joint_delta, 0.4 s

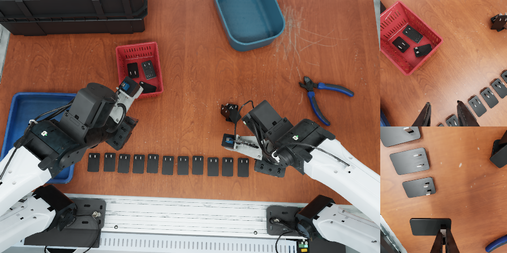R joints 41 69 43 -58 5 -38, 157 -187 75, 12 -1 -99, 97 -20 12, 5. L joints -35 58 40 -37 0 0, 219 144 131, 46 -33 -82, -58 -82 0, 30. Camera 8 4 855, 26 -1 -96, 4 -100 2

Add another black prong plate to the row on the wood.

R488473417562487370495 L500500500500500500501
